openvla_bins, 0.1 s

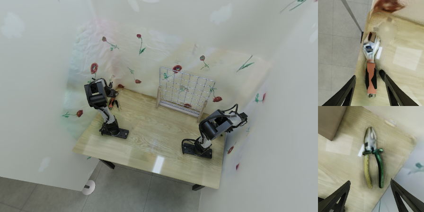R 442 171 1029, -7 33 94, 99 -8 10, 84. L -415 -85 1203, 4 29 96, 100 7 -6, 59. Camera 989, 0 -58 -81

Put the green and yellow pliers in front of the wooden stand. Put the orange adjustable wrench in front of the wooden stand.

128 128 128 128 128 128 235 128 128 128 128 128 128 161
